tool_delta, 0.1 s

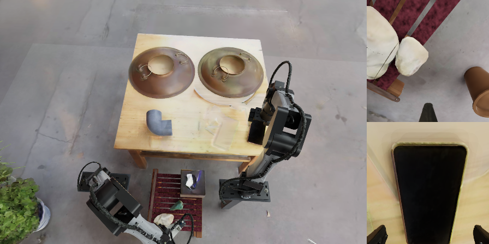R 368 907 468, 1 100 0, 95 -1 -31, 92. L -81 1059 -6, -1 100 0, 60 1 -80, 0. Camera 1437, 1 88 47, 100 -1 0

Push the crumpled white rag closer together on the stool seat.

R499499502501499500501
